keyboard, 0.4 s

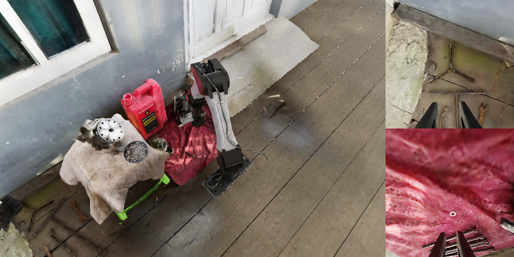R 17 959 605, 2 100 1, -23 -1 97, 15. L -695 833 144, -43 88 22, 47 1 88, 29. Camera 1014, -1 85 52, 100 1 0

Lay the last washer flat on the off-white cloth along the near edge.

R> d2 f11 w3 k1
